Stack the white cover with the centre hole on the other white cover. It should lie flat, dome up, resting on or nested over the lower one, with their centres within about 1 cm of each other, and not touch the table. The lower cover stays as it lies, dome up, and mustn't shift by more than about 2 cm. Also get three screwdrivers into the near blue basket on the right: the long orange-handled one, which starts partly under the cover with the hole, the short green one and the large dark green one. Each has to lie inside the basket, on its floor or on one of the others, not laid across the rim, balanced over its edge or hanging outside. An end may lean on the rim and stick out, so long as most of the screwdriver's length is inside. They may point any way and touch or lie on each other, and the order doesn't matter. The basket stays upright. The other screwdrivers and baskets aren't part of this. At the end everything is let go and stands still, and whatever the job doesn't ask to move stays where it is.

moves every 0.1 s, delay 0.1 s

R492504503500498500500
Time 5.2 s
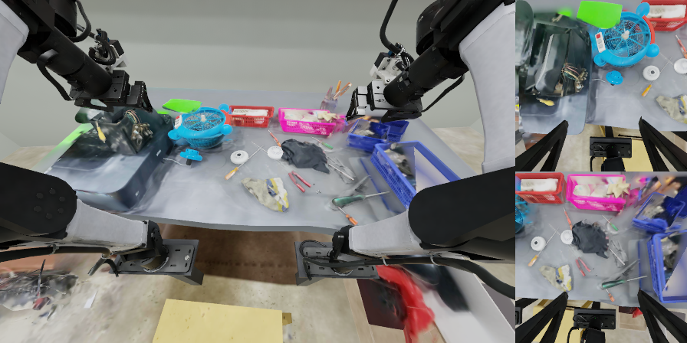C550 R568562348500588548600500500092 L418558349501588548600499500092

R485507506501496500500
R470514512502492500500
R460517515503489500500
R449521517503487501500
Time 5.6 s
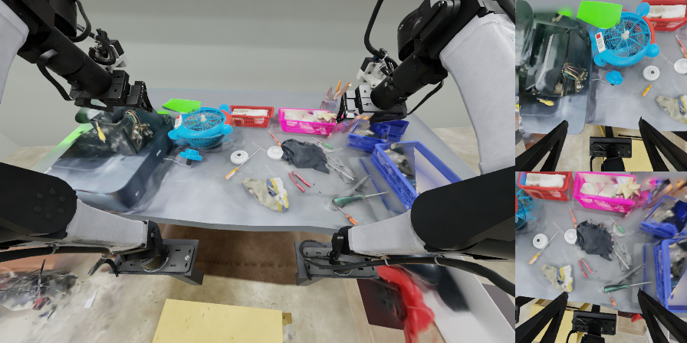C550 R562566351496588548600500509092 L418558349501588548600499500092

R443523519504486501500
R439526520504485501500
R439529521503485501500
R439532523501485501500
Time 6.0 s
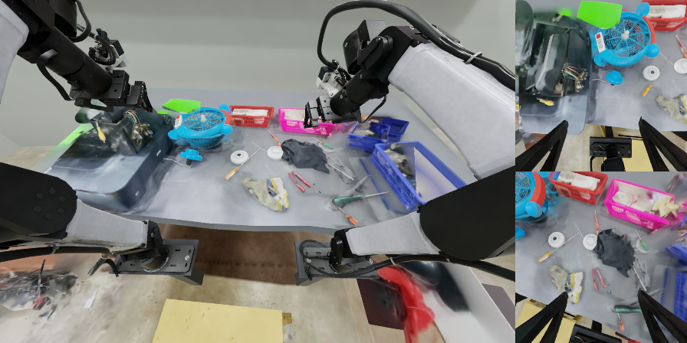C550 R541574359485584551595499530092 L418558349501588548600499500092

R439533523501484501500
R438533523501484501500
R438533522501483501500
R437533522501481501500
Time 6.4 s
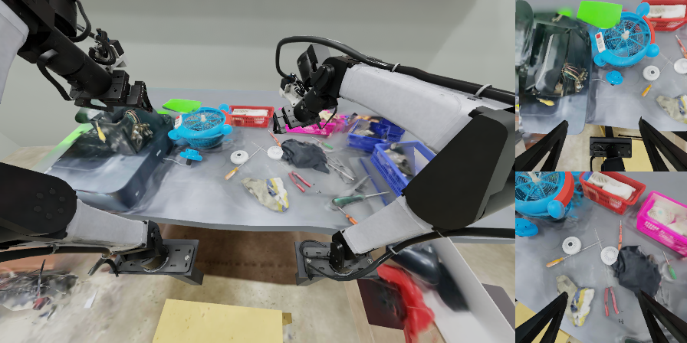C550 R520585368474583550588499547092 L418558349501588548600499500092

R436532521502480501500
R433529522503479502500
R431523525504478504500
R438524524504480505500
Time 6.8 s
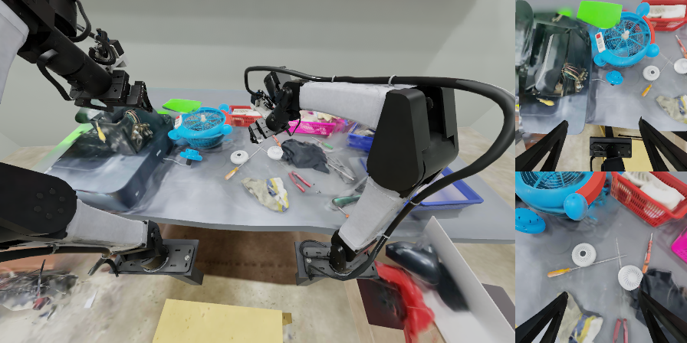C550 R500601375466583544577498564092 L418558349501588548600499500092

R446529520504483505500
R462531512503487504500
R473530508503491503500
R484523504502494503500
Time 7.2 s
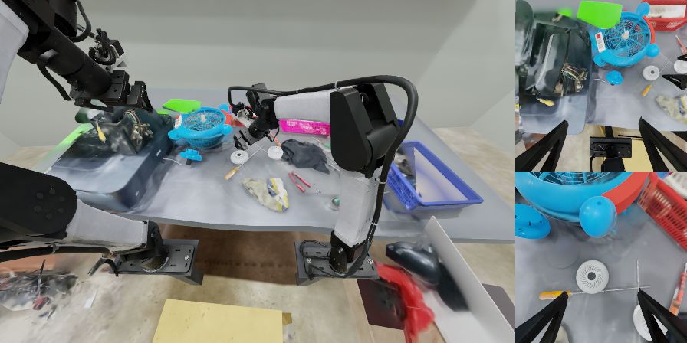C550 R486613382457581540567498575092 L418558349501588548600499500092

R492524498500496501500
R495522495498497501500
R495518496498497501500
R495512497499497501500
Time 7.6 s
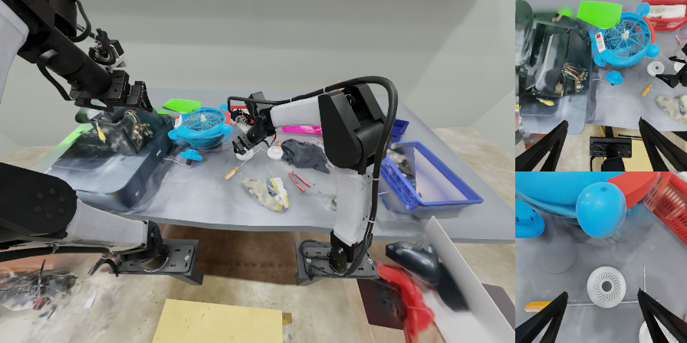C550 R484620383455580541565497576092 L418558349501588548600499500092

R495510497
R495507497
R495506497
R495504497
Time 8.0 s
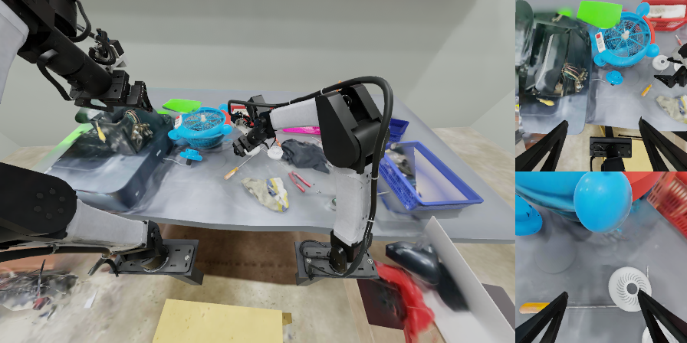C550 R484622383455580541565497576092 L418558349501588548600499500092

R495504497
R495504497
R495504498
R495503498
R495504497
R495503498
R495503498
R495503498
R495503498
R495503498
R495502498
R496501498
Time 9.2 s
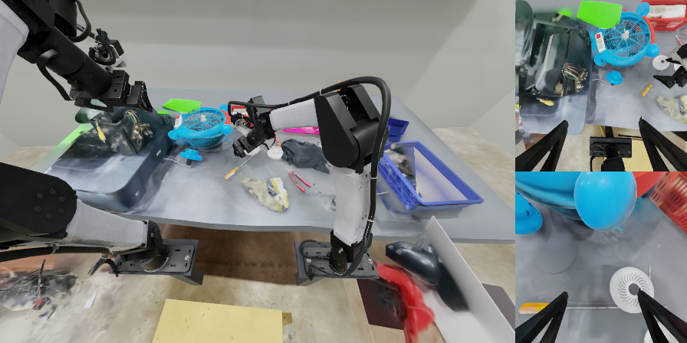C550 R484623382455580540564498577092 L418558349501588548600499500092

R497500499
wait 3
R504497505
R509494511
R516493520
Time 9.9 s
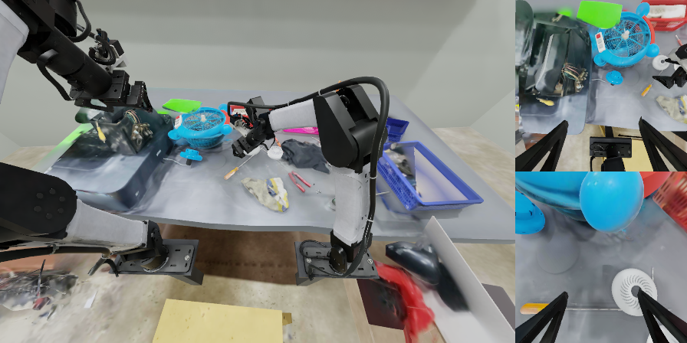C550 R483623382454580538563499578092 L418558349501588548600499500092

R520489529
R520488532
R515490527
R509493519
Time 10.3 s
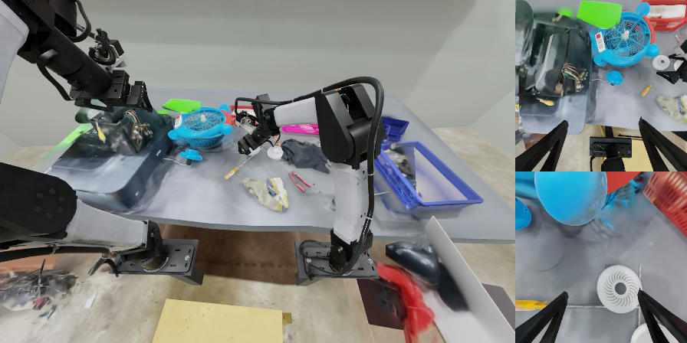C550 R489624387454581538563499578092 L418558349501588548600499500092

R507494515
R506493513
R506491513
R505490512
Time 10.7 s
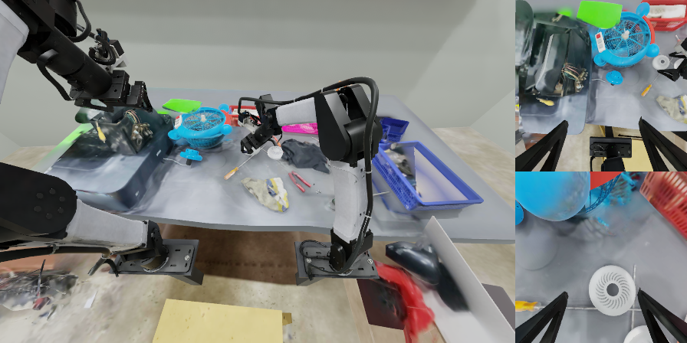C550 R491625389454581537562500579092 L418558349501588548600499500092

R503489511
R503489510
R503489510
R503490510
R503490510
R503490510
R503489510
R503489510
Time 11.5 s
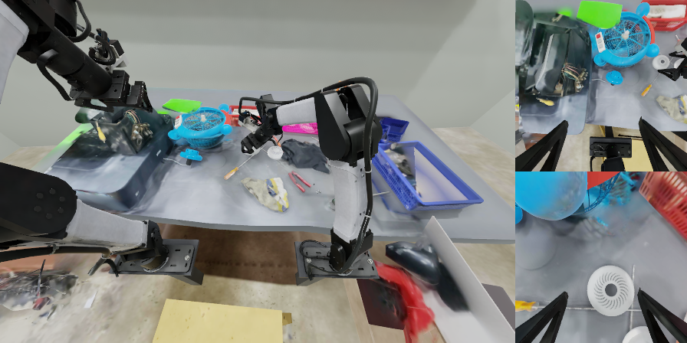C550 R491625390453580537562499579092 L418558349501588548600499500092

R503491508
R502493506
R502493505
R502493506
R502493506
R502493506
R502494505
R502494505
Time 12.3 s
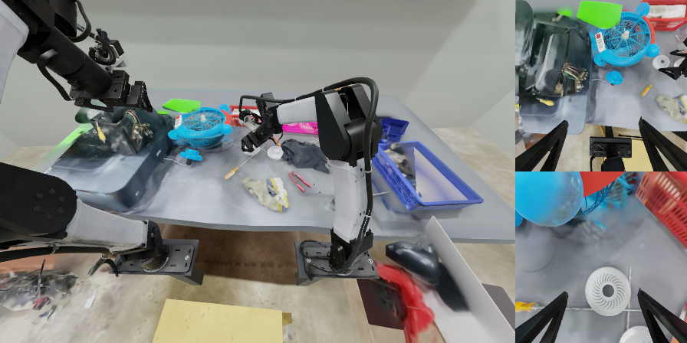C550 R491624391453580538562499579092 L418558349501588548600499500092

R502495505
R502495504
R502495504
R502495504
R501495504
R501495504
R501495504
R501496503
R502496503
R502496503
R501496503
R501496503
R501497502
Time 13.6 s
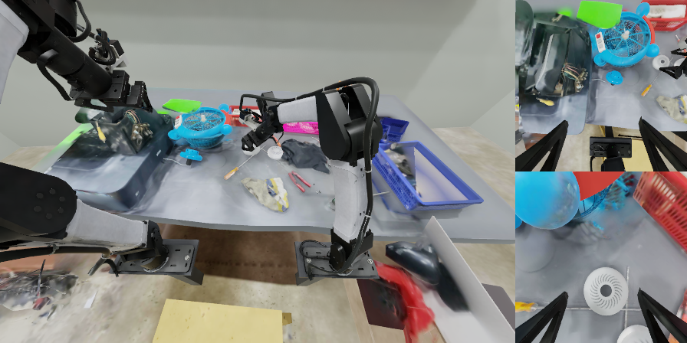C550 R491623392453580538562499578092 L418558349501588548600499500092

R501497502
R501498502
R502506503
R504514504500501500500
R504521504
R505527501
R505526497
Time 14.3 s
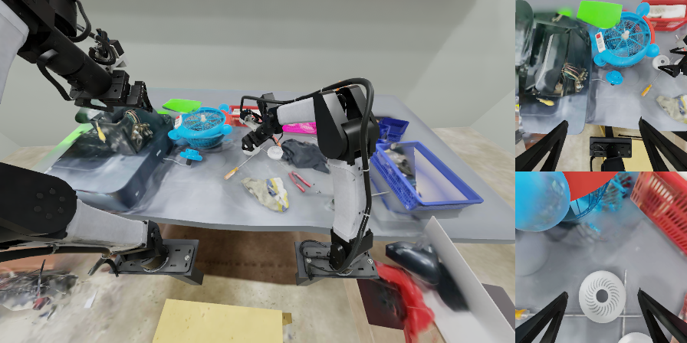C550 R491625394453579540563498578092 L418558349501588548600499500092

R505524493497500499500
R505519494497500499500
R505515495
R505512495
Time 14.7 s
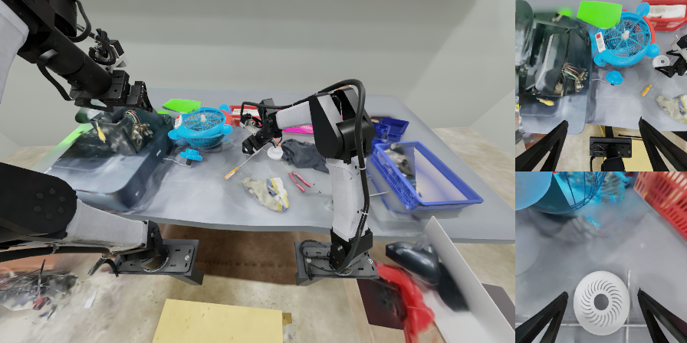C550 R491630394453579539563498578092 L418558349501588548600499500092

R504511495
R504510494
R504510494
R504510494
R504509494
R504509495
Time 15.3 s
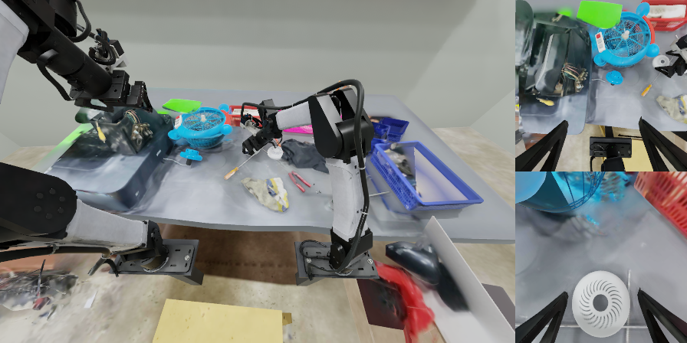C550 R492631394453579539563499578092 L418558349501588548600499500092

R503507496
R503506497
R503506497
R503506497
R503506497
R503506497
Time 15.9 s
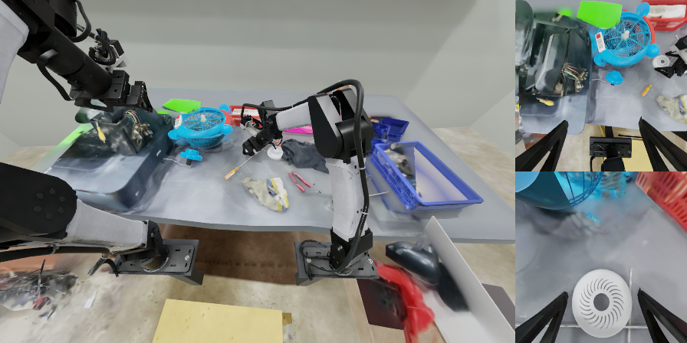C550 R492632393453579539563499578092 L418558349501588548600499500092

R503505497
R502503498
hold
hold
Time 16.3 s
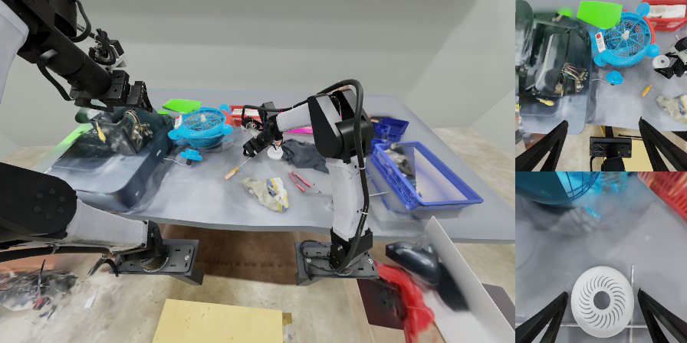C550 R492633393453580538563499578092 L418558349501588548600499500092

hold
R500500500500500500460
R500500500500500500460
R500500500500500500460
R500500500500500500460
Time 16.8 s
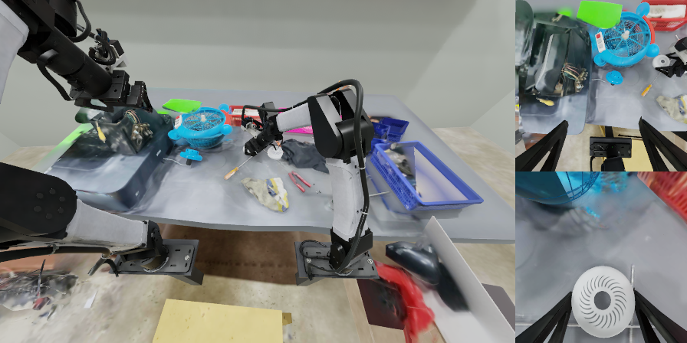C550 R492633393453580538563499578076 L418558349501588548600499500092

R500500500500500500460
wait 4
R498487504503500501490
R496474509505500502490
R496453509505500502490
R497433509505500502490
R514418507506494503490
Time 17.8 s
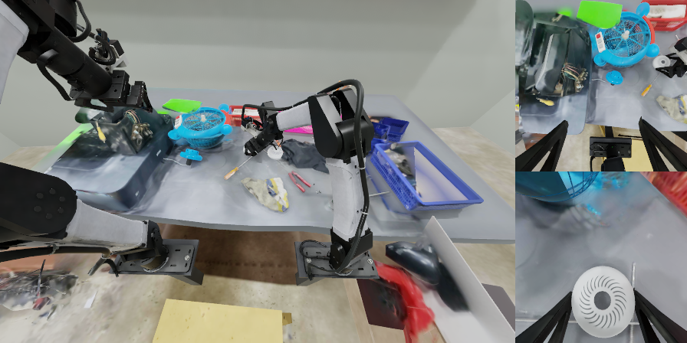C550 R493632391455582535563501578076 L418558349501588548600499500092

R531408505508489505490
R553422505510481507490
R563442504512475508490
R567460500512469509490
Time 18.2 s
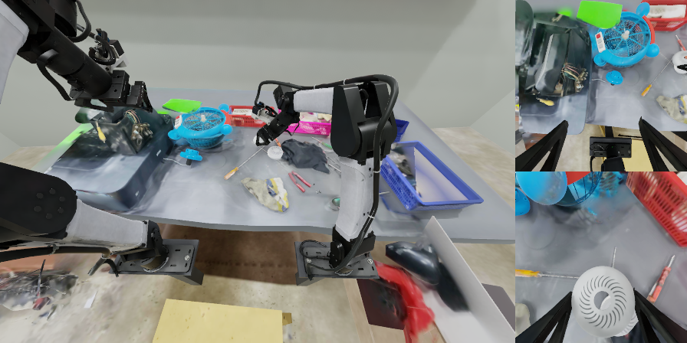C550 R504618390452583529558505581076 L418558349501588548600499500092

R565468498513465509490
R559471502515463511490
R556483504515463511490
R531503505515467509490
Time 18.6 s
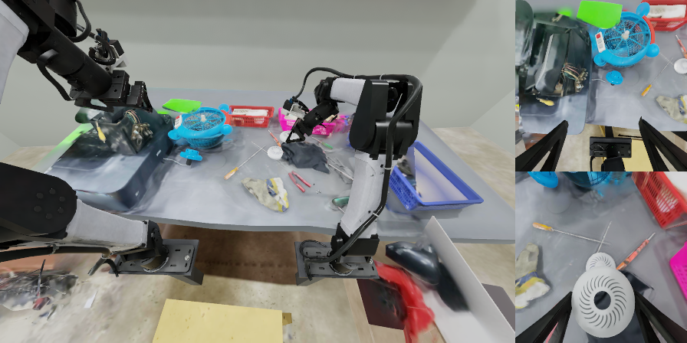C550 R532611387441579515537510592076 L418558349501588548600499500092

R509516508517472508490
R488515505513480505490
R479509503509487504490
R478502503507492503490
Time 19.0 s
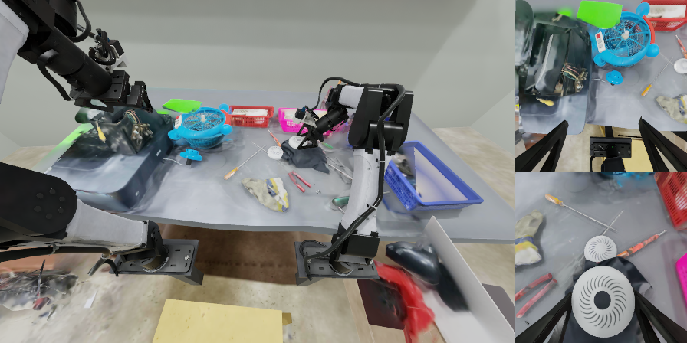C550 R542618387432574504510504599076 L418558349501588548600499500092

R480502499503495502490
R484502497501497502490
R487500498
R490498498
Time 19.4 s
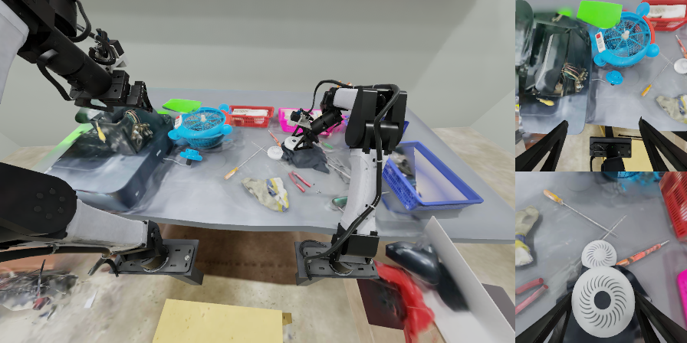C550 R538620388432573504505500600076 L418558349501588548600499500092

R491496498
R491495498
R491495498
R491494499
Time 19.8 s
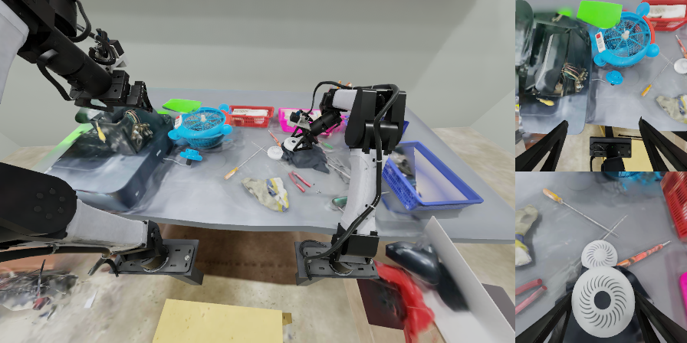C550 R538621387432573503505500600076 L418558349501588548600499500092

R492494499
R492494499
R492494499
R492494499
R492494499
R493494499
R495495500
R498495501
R500496501
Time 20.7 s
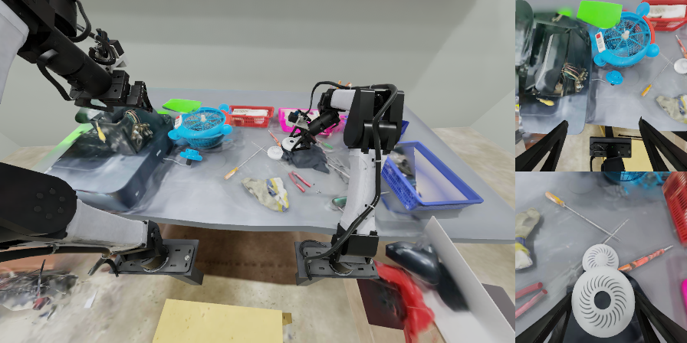C550 R536621387431572503504500600076 L418558349501588548600499500092

R500496501
R500496501
R500496501
R500496501
R500496501
R500496501
R500496501
R500496501
R500496501
R500496501
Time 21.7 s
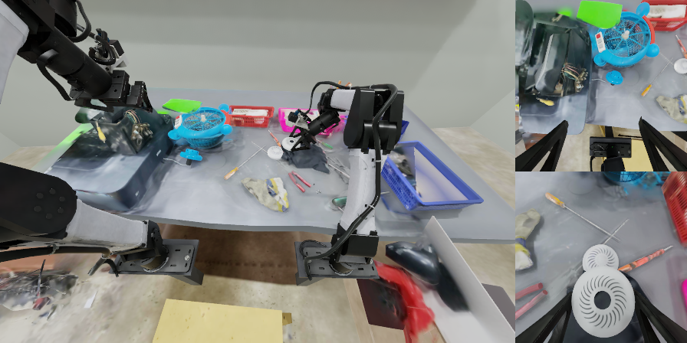C550 R536621387431572503504500600076 L418558349501588548600499500092

R501496501
R491499500
R482502500
R468508496
R461511493
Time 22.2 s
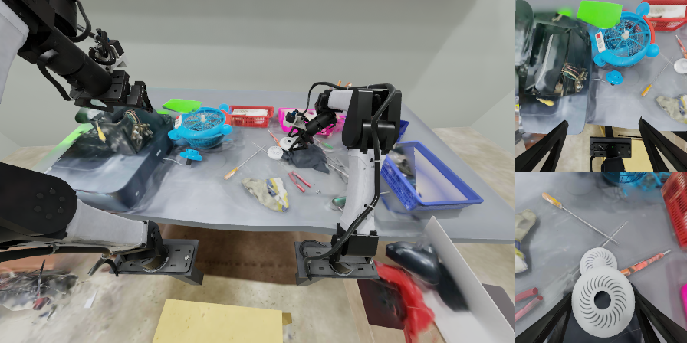C550 R534621388431572504504499600076 L418558349501588548600499500092

R469515493497502500490
R481517494496503500490
R493515496497503499490
R498513497497503499490
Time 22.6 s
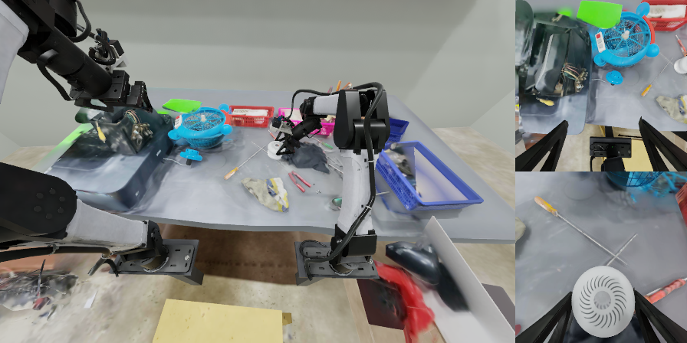C550 R521627387430572503502498600076 L418558349501588548600499500092

R501512498498502499490
R502511497
R502510497
R502509496
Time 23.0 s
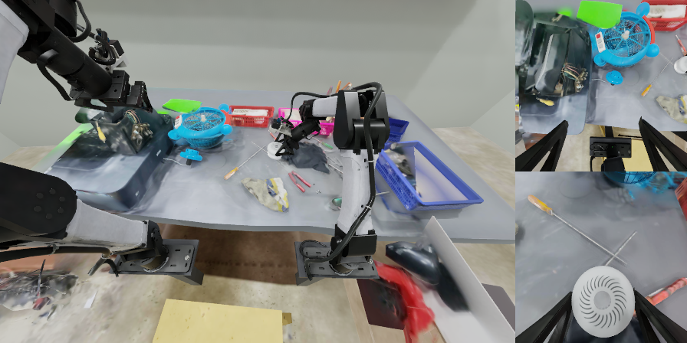C550 R521629387430572504505498600076 L418558349501588548600499500092

R502508497
R502508497
R502508497
R502508497
R502508497
R502508497
R502508497
R502507497
R502506498
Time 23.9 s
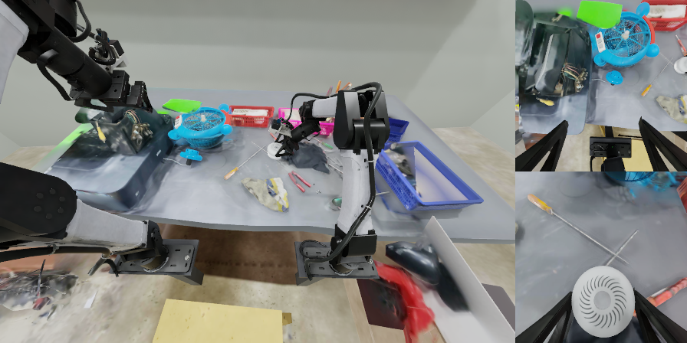C550 R521629387430572504505499600076 L418558349501588548600499500092

R501505499
R501504500
R501504499
R501504499
R501504499
R501504500
R501504500
R501503500
R501503499
R501503500
R501503499
R501503500
R501503500
R501503500
R501503500499500499517
R501503500499500499517
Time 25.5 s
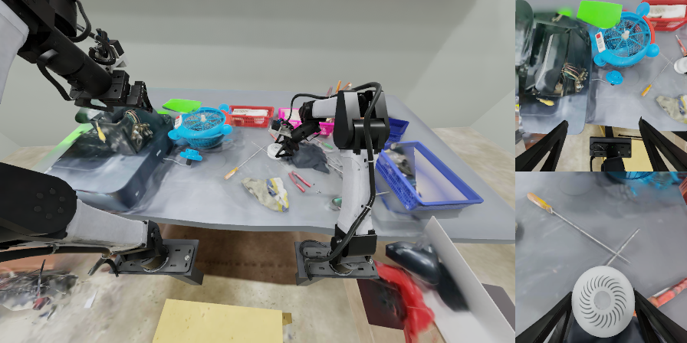C550 R521630387431572504505499600077 L418558349501588548600499500092

R501503500499500500514
R501503500
R501503500
R501503500
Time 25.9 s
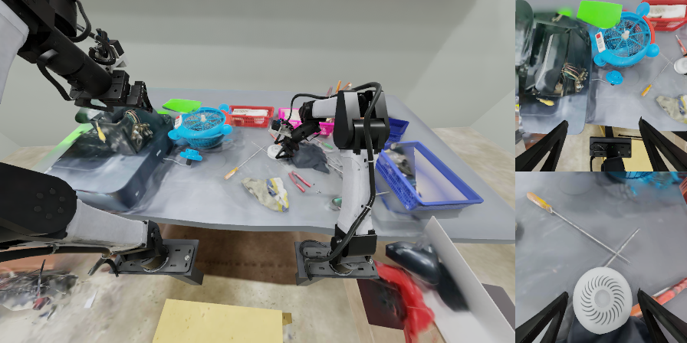C550 R521630387431572504505499600091 L418558349501588548600499500092

R500492505502500500500
R499482511505500500500
R500461512506500500500
R501442510505500500500
R519431509504507495460
R537426510505513490460
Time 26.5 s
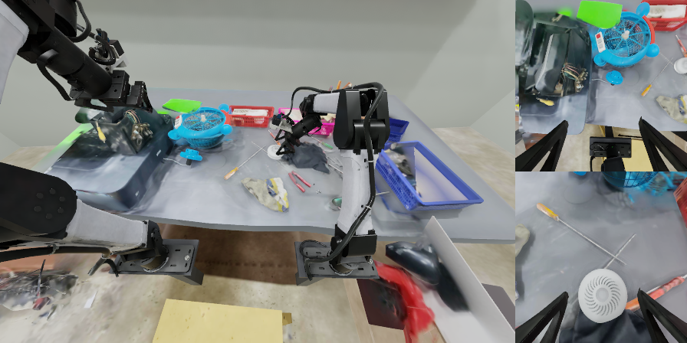C550 R521623387431573502505503600081 L418558349501588548600499500092

R559440516507520484469
R577459523507526479487
R585478522504530476493
R586487519500531474500
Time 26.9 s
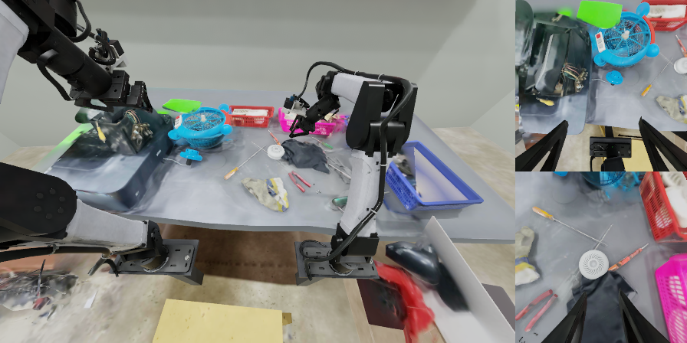C550 R534609390441580513520499598040 L418558349501588548600499500092

R585485519499531474500
R586482521499532474500
R585495520496531475500
R582513517492531476500
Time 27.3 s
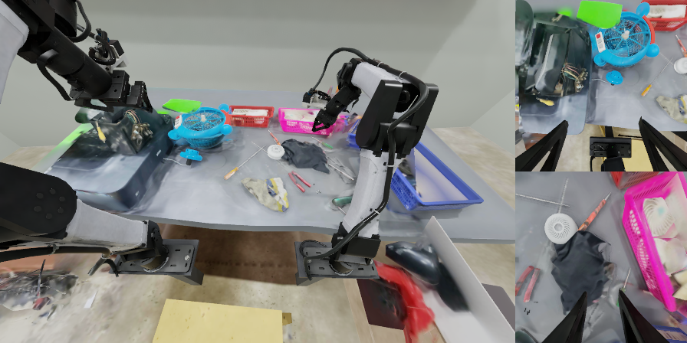C550 R562604396471592526551491586039 L418558349501588548600499500092

R565533511490525482500
R548541507491518486500
R530535503494511491500
R519528504497507494500
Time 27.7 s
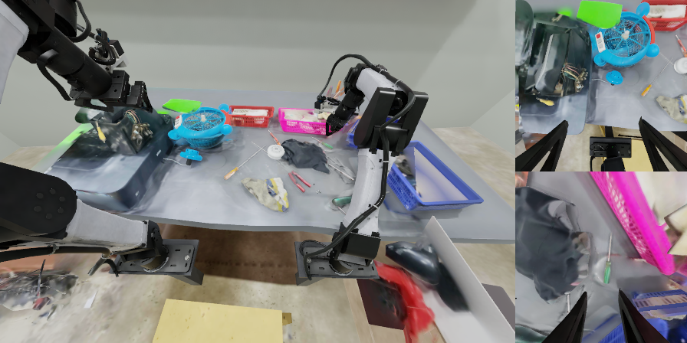C550 R578613398491598520566491574039 L418558349501588548600499500092

R513522500498504496500
R510522497497503498500
R509519496496502498500
R509515497497502498500
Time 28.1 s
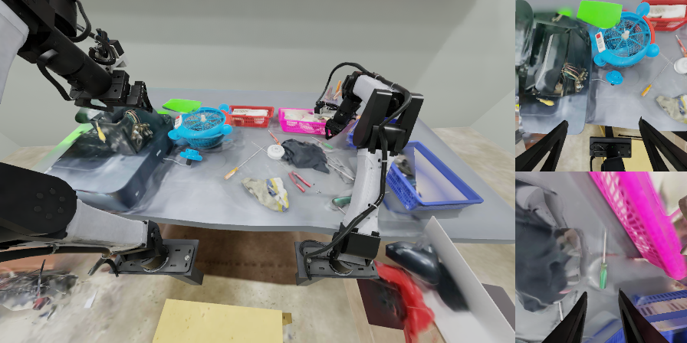C550 R581620400495598519569489572039 L418558349501588548600499500092

R508512498498502498500
R508510498498502498500
R508509498498502499500
R508508498498502499500
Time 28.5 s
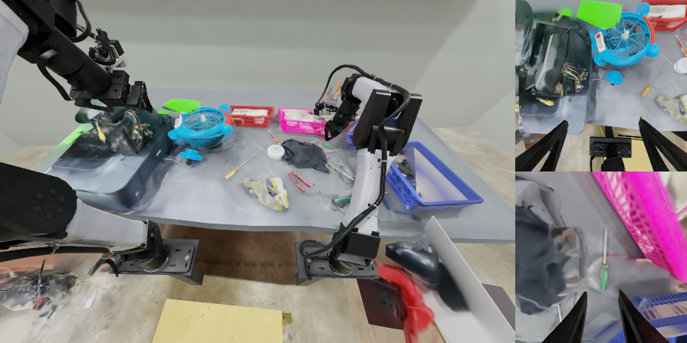C550 R581621400496598519569489572039 L418558349501588548600499500092

R508508498498502499500
R508508498498502499500
R508507498498502499500
R508507498498502499500
R507506498
R505503499
R505503499
